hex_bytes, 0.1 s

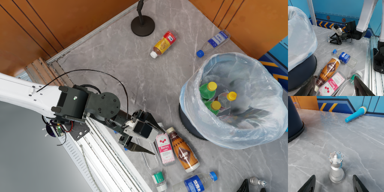R 389 725 -115, 43 32 84, 88 2 -47, 60. L 31 529 31, 85 31 -44, -45 -2 -89, 62. Camera 747, 0 96 30, 100 0 0

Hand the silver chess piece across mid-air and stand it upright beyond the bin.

8638037B28087EE7EF5BC80080080080080080055F
